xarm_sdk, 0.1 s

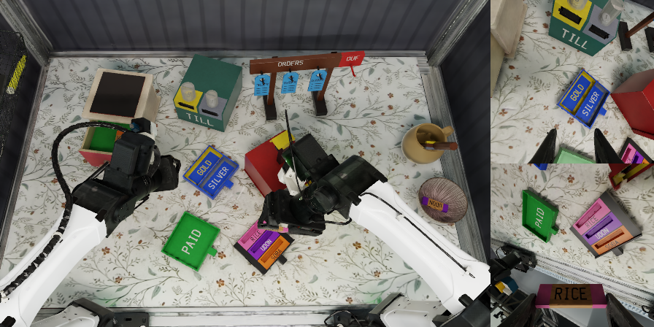R 188 -72 174, -13 46 -88, -6 -89 -46, 63. L 331 159 156, 59 -27 -76, -1 -94 33, 34. Camera 1 2 928, 40 -1 -92, -1 -100 1
right.set_servo_cartesian([188.5, -72.4, 174.2, -152.2, 8.2, 0.7])
right.set_gripper_position(583)
left.set_servo_cartesian([330.8, 159.3, 155.5, 156.6, -34.4, 12.8])
left.set_gripper_position(313)

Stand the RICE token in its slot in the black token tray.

right.set_servo_cartesian([194.8, -66.6, 170.5, -156.6, 4.3, 8.2])
right.set_gripper_position(482)
left.set_servo_cartesian([348.7, 191.3, 152.2, 163.3, -30.9, 4.6])
left.set_gripper_position(320)
